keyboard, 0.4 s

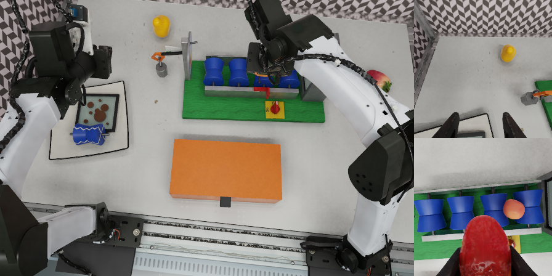R 149 642 422, 2 91 41, 100 2 -10, 48. L -249 602 434, 8 58 81, 99 0 -10, 46. Camera 799, 1 94 33, 100 -1 0

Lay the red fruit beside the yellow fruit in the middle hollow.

R> a10 f36 w17 k3 q2 x44 L> x1
